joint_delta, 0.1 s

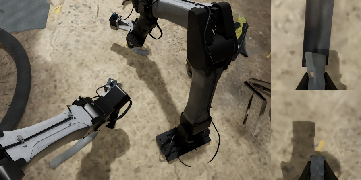R joints 1 117 82 -47 -8 -44, 410 -277 33, 13 15 -98, 72 -70 -1, 23. L joints -69 115 72 -29 -10 -27, 183 -76 14, 27 -22 -94, -65 -76 -1, 28. Camera 2 4 715, 29 -29 -91, -39 -90 16

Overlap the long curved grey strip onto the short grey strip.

R500500500500500500495 L505506546432519495489
